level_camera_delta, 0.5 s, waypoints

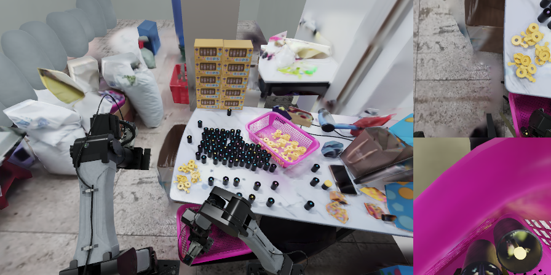R -38 993 202, -15 94 -31, -85 3 53, 27. L -246 529 379, 1 87 50, 100 0 -2, 92. Camera 846, 0 74 68, 100 0 0

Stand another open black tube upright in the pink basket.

R493498504502500502489 L500500500
